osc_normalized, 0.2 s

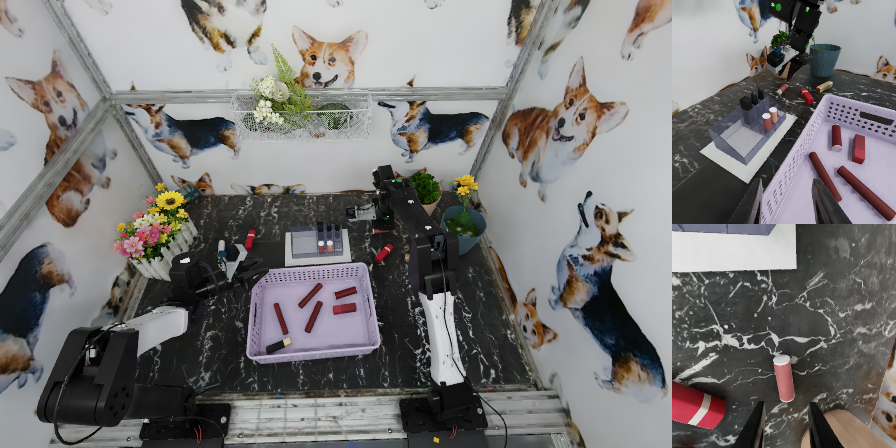R 546 -202 78, 31 9 -95, 95 0 31, 30. L 329 143 167, 52 -83 -19, -85 -53 2, 35. Camera -129 -44 889, 64 -2 -77, -3 -100 0

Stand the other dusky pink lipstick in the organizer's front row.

[0.014, -0.030, -0.011, -0.027, -0.003, 0.032, 0.34, 0.000, 0.000, 0.000, 0.000, 0.000, 0.000, 0.25]
